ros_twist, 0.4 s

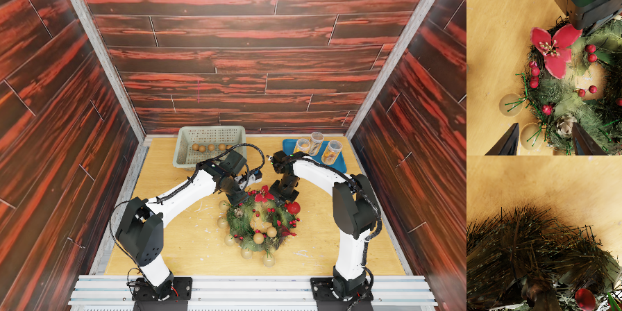R 296 -125 67, -18 16 -97, -61 -79 -2, 0. L 296 32 151, 23 -37 -90, -91 -42 -5, 56. Camera -126 55 892, 64 1 -77, 0 -100 -1

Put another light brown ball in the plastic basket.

right_twist: {linear: {x: 0.000, y: 0.000, z: 0.000}, angular: {x: 0.00, y: 0.00, z: 0.00}}
right_gripper: {position: 0.001}
left_twist: {linear: {x: -0.118, y: -0.055, z: 0.000}, angular: {x: 0.11, y: 0.07, z: -0.44}}
left_gripper: {position: 0.056}
